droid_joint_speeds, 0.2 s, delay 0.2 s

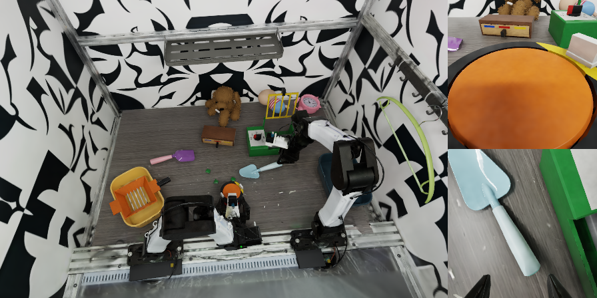R joints 4 100 69 -52 -23 -64, 327 -217 86, 6 39 -92, 94 -34 -8, 49. L joints -91 117 43 -1 -75 -73, 169 8 37, 96 -5 -26, -5 -100 0, 85. Camera -181 50 940, 56 -3 -83, -8 -100 -2

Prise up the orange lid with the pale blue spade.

[-0.02, 0.22, 0.18, -0.21, -0.01, -0.75, 0.42, 0.00, 0.00, 0.00, 0.00, 0.00, 0.00, 0.01]
